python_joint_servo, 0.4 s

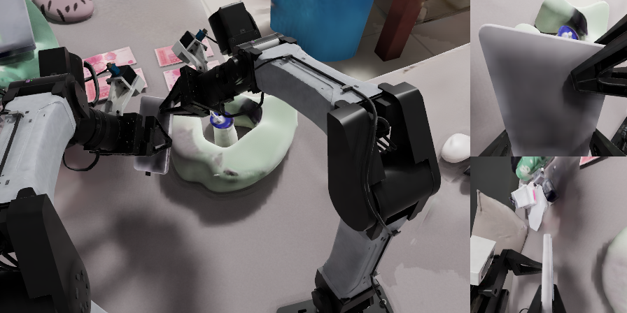R joints 13 96 77 -34 -48 21, 374 35 206, 22 81 -54, 25 -58 -77, 9. L joints -1 88 72 -55 34 19, 332 78 173, 25 -57 -78, -50 -77 40, 76. Camera -111 27 721, 56 -14 -82, -24 -97 0
right.servo_j([0.230, 1.682, 1.344, -0.598, -0.832, 0.373])
right.gripper.move(0.009)
left.servo_j([-0.013, 1.543, 1.264, -0.967, 0.600, 0.332])
left.gripper.move(0.076)

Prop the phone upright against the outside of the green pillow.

right.servo_j([0.230, 1.677, 1.342, -0.603, -0.827, 0.376])
right.gripper.move(0.000)
left.servo_j([-0.008, 1.546, 1.269, -0.976, 0.607, 0.343])
left.gripper.move(0.095)
